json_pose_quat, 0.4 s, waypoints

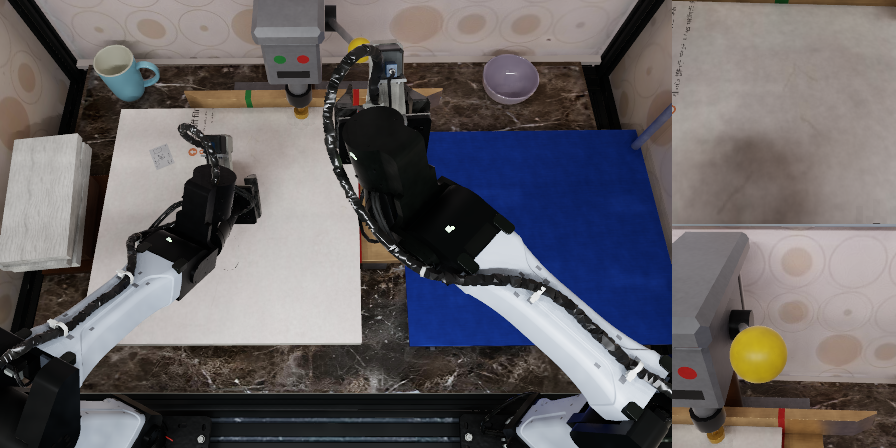R 393 -57 407, 96 5 -26, 6 -100 0, 61. L 403 166 154, 81 -8 -59, -4 -100 8, 60. Camera -6 -15 942, 39 1 -92, 0 -100 -1
{"right": {"position": [0.393, -0.057, 0.407], "rotation": [0.017, -0.793, -0.022, -0.608], "gripper": 0.061}, "left": {"position": [0.403, 0.166, 0.154], "rotation": [0.043, 0.890, 0.001, 0.453], "gripper": 0.060}}

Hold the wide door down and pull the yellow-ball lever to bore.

{"right": {"position": [0.394, -0.051, 0.407], "rotation": [0.019, -0.796, -0.033, -0.604], "gripper": 0.060}, "left": {"rotation": [0.044, 0.890, 0.001, 0.454]}}
